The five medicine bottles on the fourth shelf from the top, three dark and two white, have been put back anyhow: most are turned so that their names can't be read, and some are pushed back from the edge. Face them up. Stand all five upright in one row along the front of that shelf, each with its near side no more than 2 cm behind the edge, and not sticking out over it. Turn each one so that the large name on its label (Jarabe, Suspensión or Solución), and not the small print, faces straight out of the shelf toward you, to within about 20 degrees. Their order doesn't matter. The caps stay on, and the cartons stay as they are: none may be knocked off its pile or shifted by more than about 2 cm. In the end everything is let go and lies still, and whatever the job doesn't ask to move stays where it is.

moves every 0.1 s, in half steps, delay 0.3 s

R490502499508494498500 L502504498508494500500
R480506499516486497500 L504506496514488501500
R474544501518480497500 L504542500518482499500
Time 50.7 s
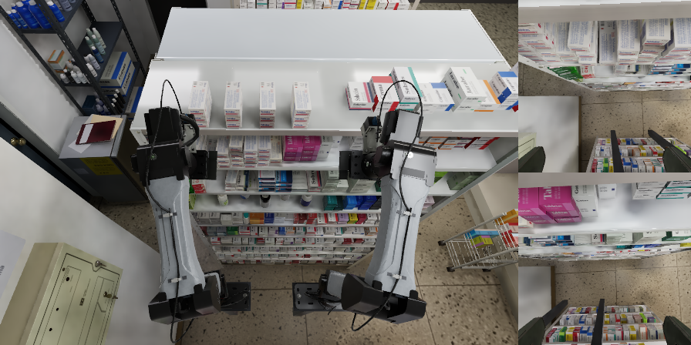C560 R568652344501588548600500497092 L460651343500587550600502497092

R468576506516476499500 L506570506518478499500
R461620508510470501493 L508614504512476499492
R456646507506466500493 L508640506508476496492
R452658501506464500493 L510654503506474496492
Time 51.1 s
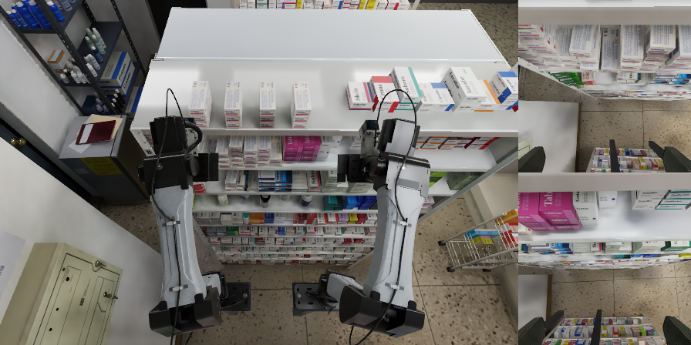C560 R568657345502583556600498500092 L460656345497583556600502502092

R450658499506464500500 L510654501508474496495
R450668499502464502494 L512664499504474498493
R448680497498464504500 L510674499498474500495
R448680495498464506494 L508672498500474500494
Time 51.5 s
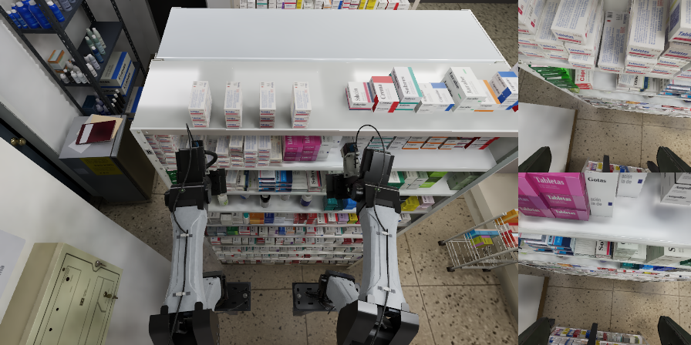C560 R564682348495579561599497512084 L463681348492579561599501512082

R446676493500464506500 L506668498502474500495
R446664493506462504495 L506660494506472500494
R444660491508460504500 L508656494508472500500
R449660487506460506495 L508654492508470502494
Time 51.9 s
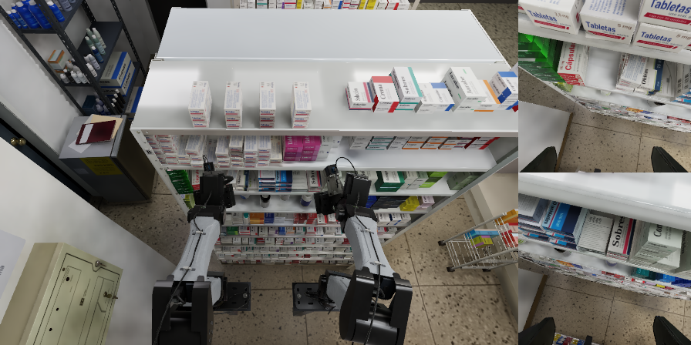C560 R559710351486576564597496526076 L466709351487575564598499521074

R455660483506460508500 L507654490508468502495
R455660489507458510495 L504656496510466505494
R452662493509454515500 L504658500510464507500
R450662501515448521500 L504660504513460513500
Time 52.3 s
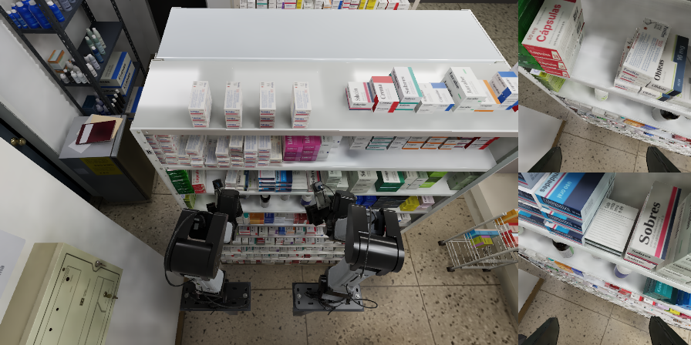C560 R554736354476568569591493540070 L470735354481569570595495530066

R447654509522444527500 L505650518525456517500
R445642509528440538500 L502642528534452528500
R445624515531440546500 L496632534542448534500
R446596533536450544500 L503602556546460533500
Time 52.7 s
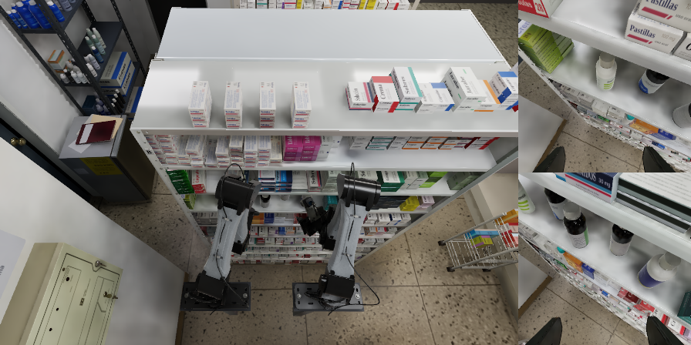C560 R548766356458562566582496557066 L474765354469566569590498543061

R445574545534460540500 L506580564544472531500
R452554527522476529500 L489556549531482522500
R459544508507488518500 L476542529515490515500
R465528488495492514500 L475522509503496512500
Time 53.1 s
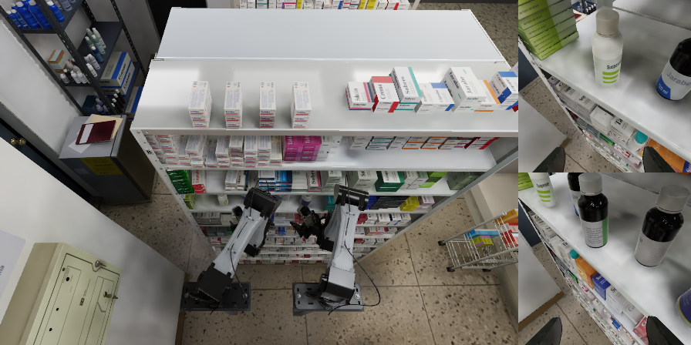C560 R544790363434542561567498574066 L478791361449548571582501558061

R475514487493494510500 L480508505500496508500
R482504491496496506500 L486500503500496506500
R484500493500494506500 L492498506502496504500
R484502491500494504500 L492498506
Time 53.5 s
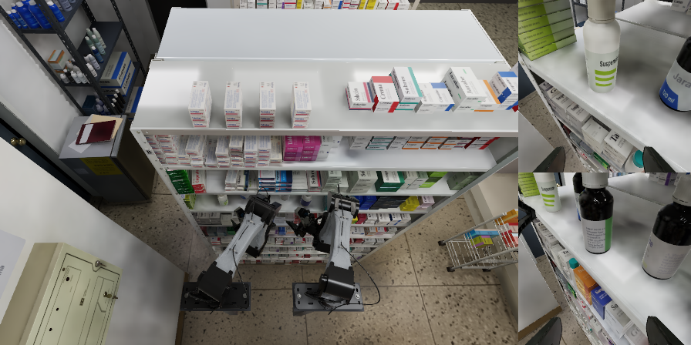C560 R540797366428533561564498577066 L477798365444538574580500560061

R484502491500494504500 L492498506
R487502489498494504500 L490498503
R490502491 L492500500
R494500496 L494502498
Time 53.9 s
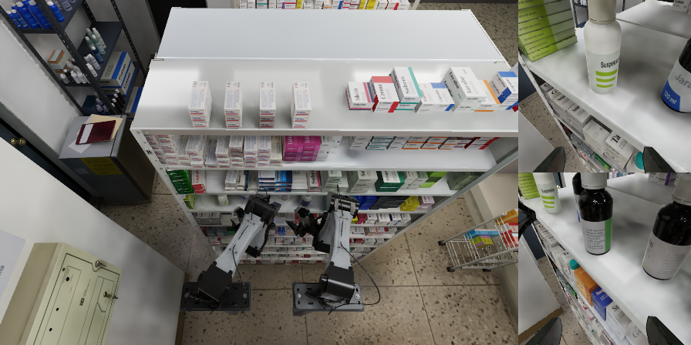C560 R539797366427532561564499577066 L477798366444538574580500561061

R496502496
hold
hold
hold
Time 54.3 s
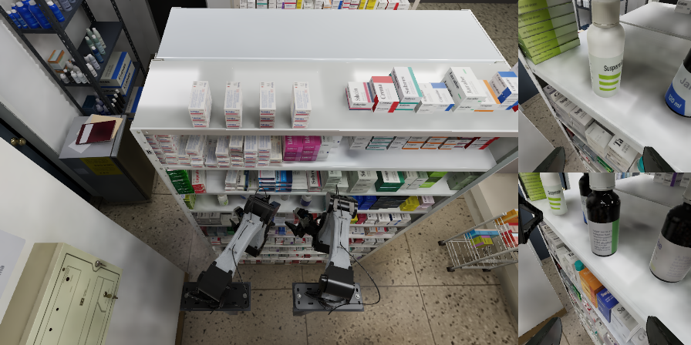C560 R538797365426531559562500578066 L476798366442537573579501562061

hold
L491502514500502500507
L483504525498504500507
L473510545494508500500
L475516561492512500500
L470516570492514500500
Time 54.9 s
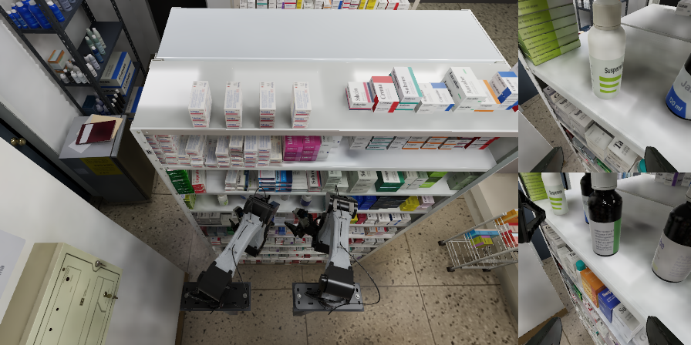C560 R538797365425531559562500579066 L474798367441536573578500563066

L468516572494514500500
L466516568492514500500
L468516564490514499500
L473512553494510498500
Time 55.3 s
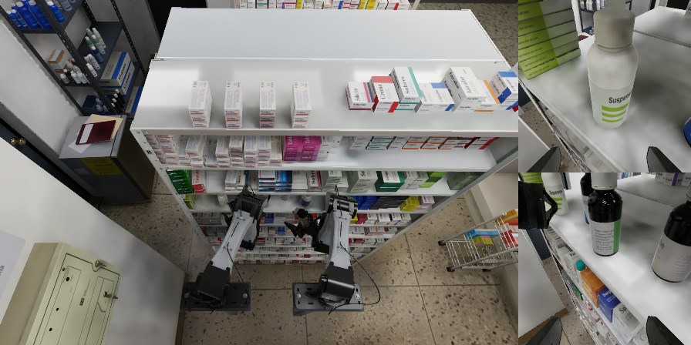C560 R538797365425531559562501579066 L467799376440535572577501564068

L478510543498506496500
L493510524498506496500
L505512510496508498500
L512512505496508498500
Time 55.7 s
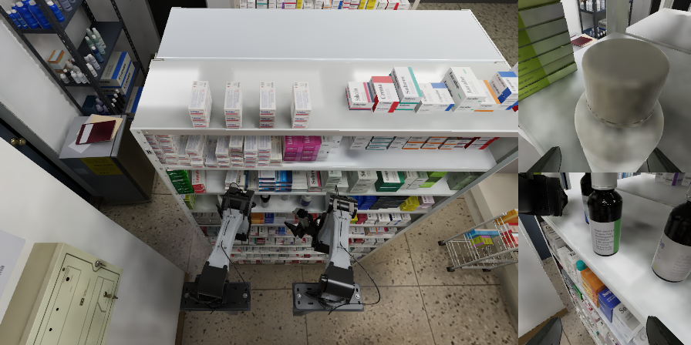C560 R538797365425531559562501579066 L458799386440535572577501564068

L514512505496508498500
L514510505496508498500
L514508505496508498500
L512506505498506498467
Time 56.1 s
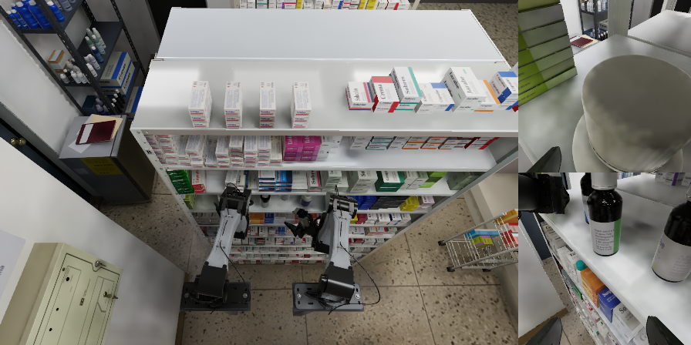C560 R538797365425531559562501579066 L456799387440535572577501564068

L508504502498504498467
L519482517502522496484
L530462532506542496494
L539462526500568496494
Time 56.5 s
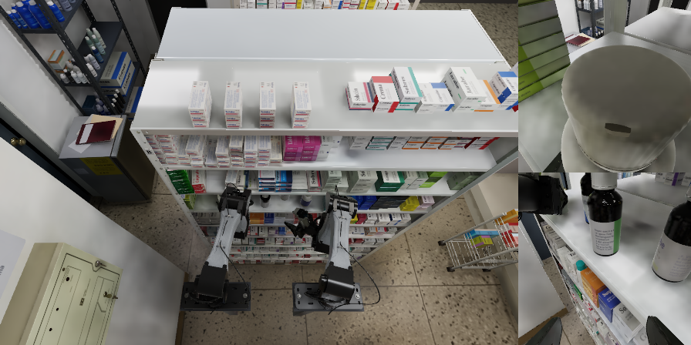C560 R538797365425531559562501579066 L457800388442536573578501562046

L541468522496586498494
L537476510488594497504
L540476508486598497500
L540482498496600500500
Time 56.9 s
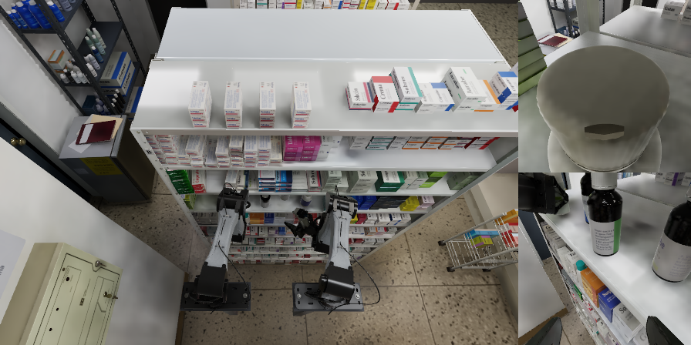C560 R538797365425531559562501579066 L461800388459539583590499544041

L545488489506602500500
L545490483516602499500
L545492479520602495500
L535478490522598495500
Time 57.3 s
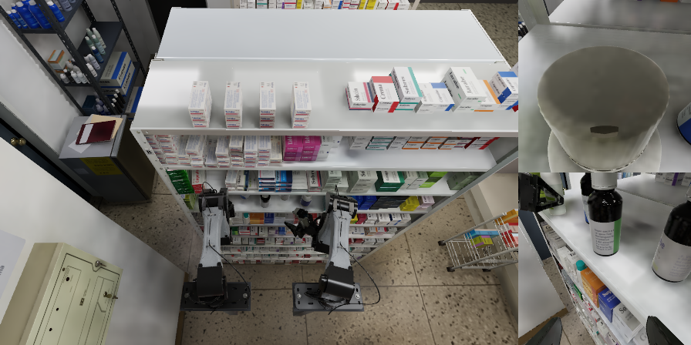C560 R538797365425531559562501579066 L460800387496545589600499505041

L526464499522594497500
L514464501518570501500
L502466506516550503500
L504488494512526503500
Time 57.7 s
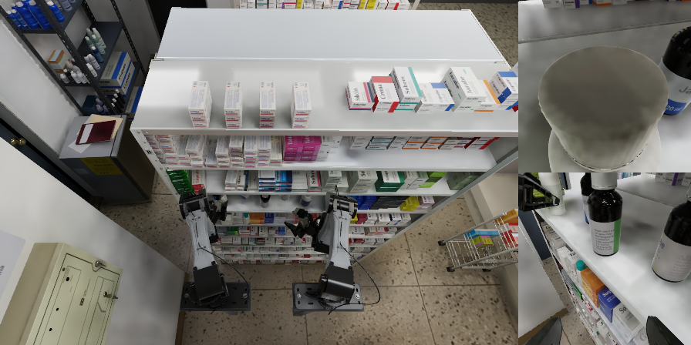C560 R538797365425531559562501579066 L461800387536539585592498462041

L503504488506512500500
L502504492504504500500
L500500496
L498502496500500498530
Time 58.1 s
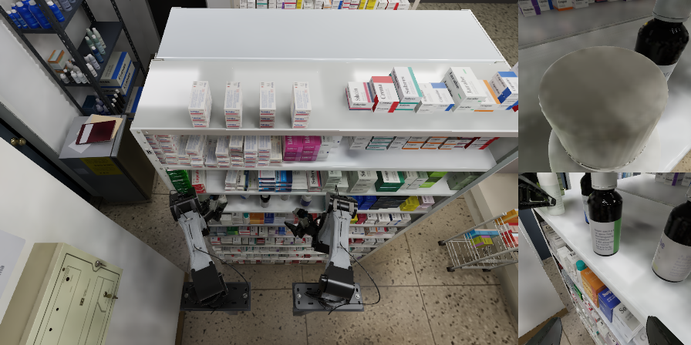C560 R538797365425531559562501579066 L461800386554538575582498442041

L496504496500500500530
L496504496500500500516
L494500498
L494500500
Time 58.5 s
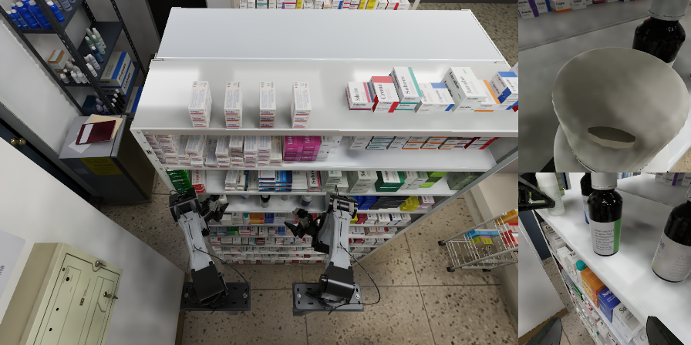C560 R538797365425531559562501579066 L461800385555537575581499441062

L494498500
L494498500
L494498500
L496498500
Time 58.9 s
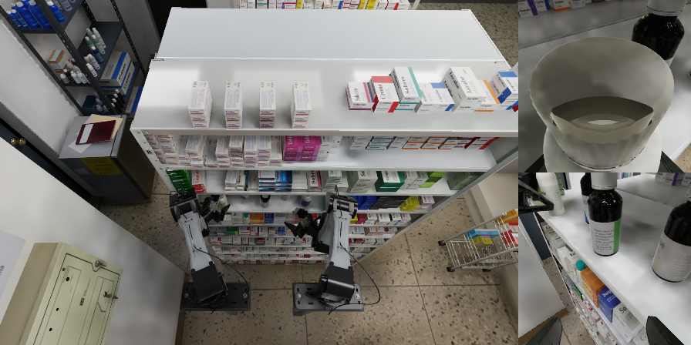C560 R538797365425531559562501579066 L461801385555537575581499441070

hold
hold
hold
R489500509500502498508 L482478497506502500500
R479502517498504498508 L464458496510502503500
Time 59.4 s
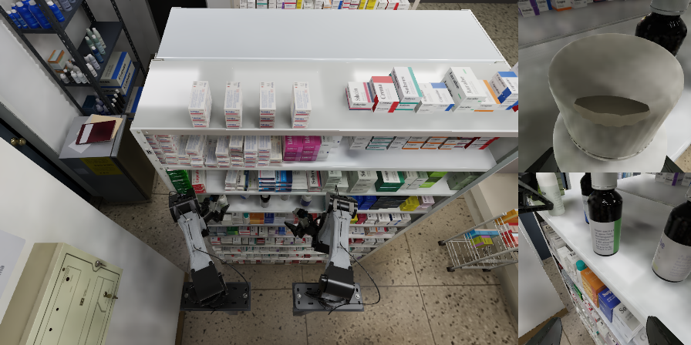C560 R538797365425531559562501579066 L460801385554537575581499442070

R466504532498506500505 L454452469510504505500
R461508544496508500500 L455446449508506504500
R455512548494510502500 L451446449503492514494
R449514547494508502500 L449454451497478524494
R445516543494508502500 L472486456483456523500
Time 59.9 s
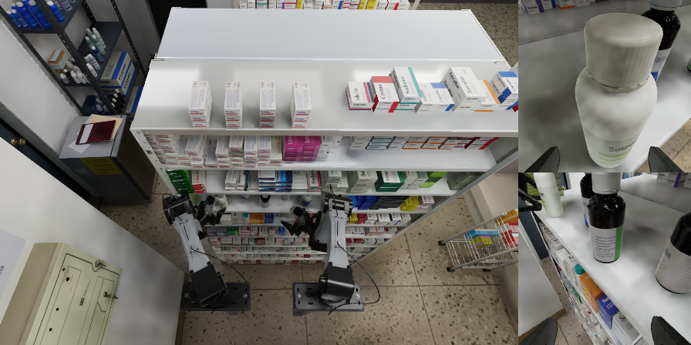C560 R533797368426532559562499579074 L456800379554537575582498442070

R446518541492508502500 L486516461471438518500
R446518541492508502500 L511532475470450506500
R445514543492508500500 L537542482470472496500
R449510543494506500500 L529534484478484495500
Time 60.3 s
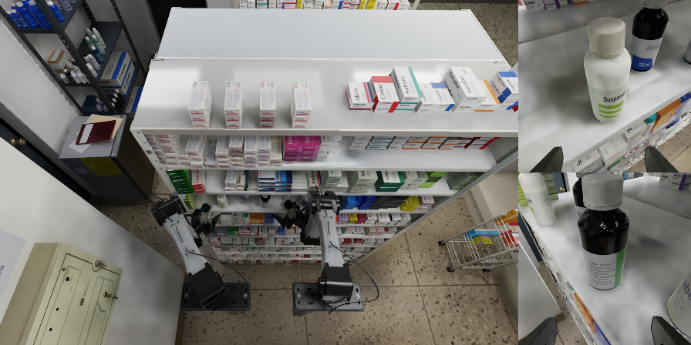C560 R523798376426532559562499579074 L450795369541543580588505453065

R453506545498506500500 L513516489488490497500
R464502536504504502500 L504508492492492500500
R469502522506502502500 L504504492494494500500
R486510505 L504504492494494500500
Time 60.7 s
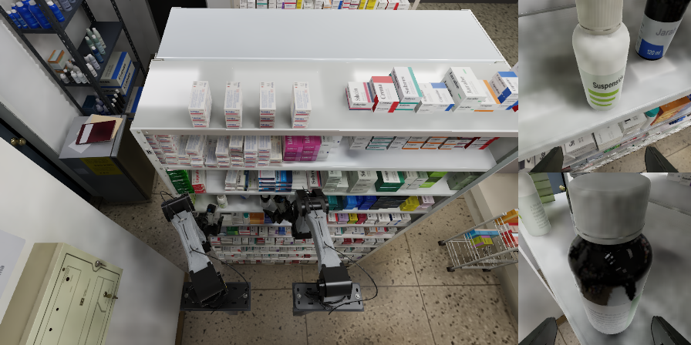C560 R513800383426534558562502579074 L454800368531552580593501463065

R494510498 L506504492494494500500
R502506500 L506502494
R502504500 L506500496
R502504500
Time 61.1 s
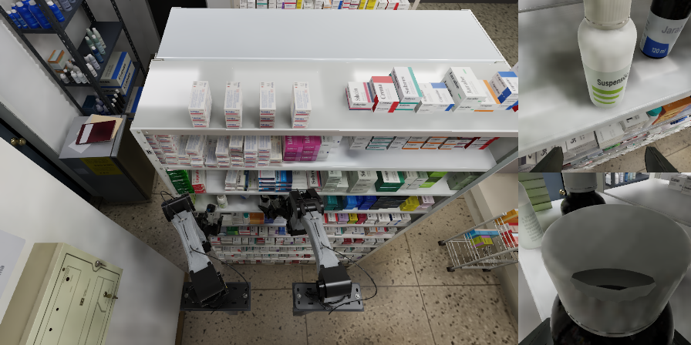C560 R508799387425531558562500579074 L453800367529553580594501466065

R502504500
R502504500500502502466
R500502500502500502466
R500500500502500500484
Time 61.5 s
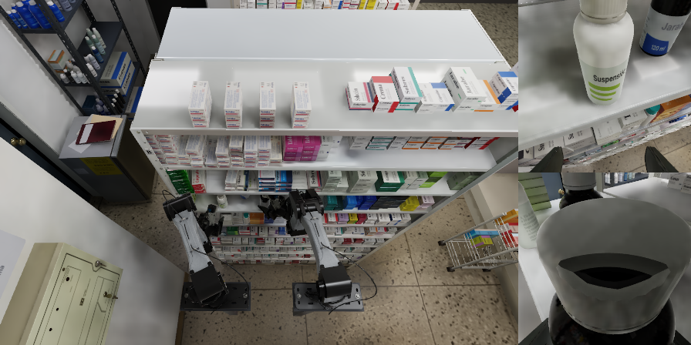C560 R508800387426532559562500578074 L454800367527554579595500467065

R500500498500500500494
R500500498500500500494
R500500498500500500494
R507482516500520498504
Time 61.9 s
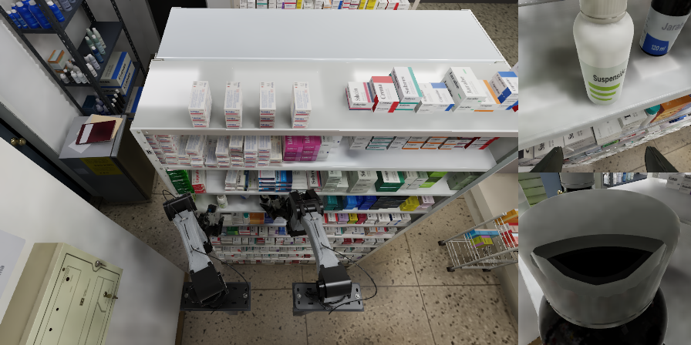C560 R508800387426531559563500578047 L454800367527554579595500467065

R516466533502540496500
R533482522496570496500
R549498517494594496500
R544482529496606498500
R542464538500610500500
R547482525502608498500
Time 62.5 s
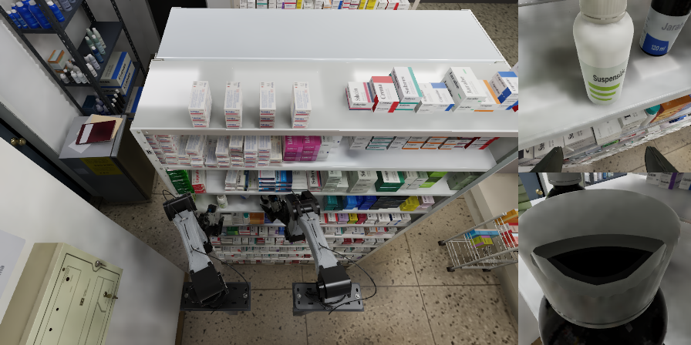C560 R510800386439533572576499565047 L454800367527554579595500467065

R553496511506606498500
R542500506508582498500
R526500501508558498500
R518504497506534498500
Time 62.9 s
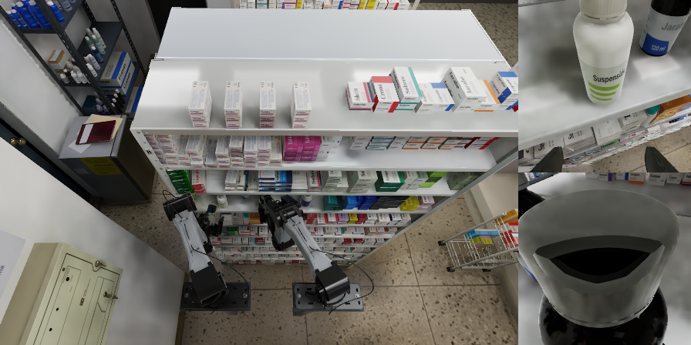C560 R509800386476535590597498526047 L454800367527554579595500467065

R508508496502516498500
R506504500500508500500
R504502502
R502498506500502498530
